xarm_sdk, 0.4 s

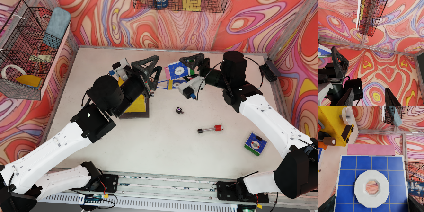R 381 -37 298, 49 84 -24, 12 20 97, 78. L 293 57 416, 81 -59 9, 6 23 97, 41. Camera -87 24 853, 48 3 -88, 6 -100 0
right.set_servo_cartesian([381.0, -36.9, 298.5, 103.6, 0.0, 149.9])
right.set_gripper_position(724)
left.set_servo_cartesian([293.0, 57.1, 415.6, 84.9, 13.0, 52.8])
left.set_gripper_position(386)

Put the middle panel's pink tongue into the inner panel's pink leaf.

right.set_servo_cartesian([376.8, -43.5, 292.0, 107.2, -8.9, 145.0])
right.set_gripper_position(333)
left.set_servo_cartesian([262.1, 81.7, 463.2, 83.5, 13.5, 49.6])
left.set_gripper_position(383)
